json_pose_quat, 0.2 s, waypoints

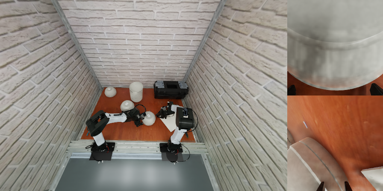R 298 -206 35, 4 75 -67, -36 -61 -71, 23. L 248 -25 24, 19 -52 -83, -94 -35 0, 93. Camera -112 -50 877, 64 0 -77, 1 -100 1
{"right": {"position": [0.298, -0.206, 0.035], "rotation": [0.405, -0.895, 0.177, 0.056], "gripper": 0.023}, "left": {"position": [0.248, -0.025, 0.024], "rotation": [0.167, 0.786, -0.545, 0.239], "gripper": 0.093}}

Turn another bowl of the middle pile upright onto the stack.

{"right": {"position": [0.296, -0.204, 0.028], "rotation": [0.405, -0.894, 0.180, 0.067], "gripper": 0.024}, "left": {"position": [0.251, -0.035, 0.031], "rotation": [0.177, 0.784, -0.542, 0.246]}}
